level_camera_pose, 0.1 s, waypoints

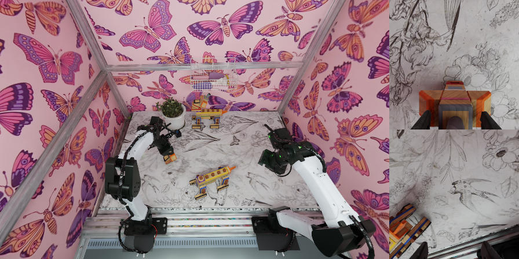R 317 701 336, -5 97 25, 87 17 -47, 53. L -152 792 480, 33 93 18, 50 -1 -87, 49. Camera 908, -1 79 62, 100 2 0
R579675334495597525587517453053 L462698370533593518550499413049

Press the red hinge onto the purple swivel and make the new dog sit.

R566671340495594535591519462054 L457687367523595519556503417050
